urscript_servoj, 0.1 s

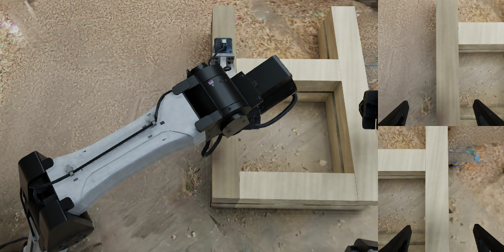R joints -10 68 66 -60 -4 -8, 282 -345 205, 47 -1 -88, -2 -100 0, 84. L joints -59 118 120 -77 -24 -55, 287 -38 208, 47 1 -88, -2 -100 -2, 84. Camera -1 -1 859, 36 3 -93, 0 -100 -3
servoj([-0.1661, 1.1902, 1.1472, -1.0437, -0.0708, -0.1402]) # right
rq_move(29) # right
servoj([-1.0265, 2.0535, 2.0914, -1.3498, -0.4110, -0.9599]) # left
rq_move(29) # left

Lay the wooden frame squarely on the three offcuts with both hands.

halt
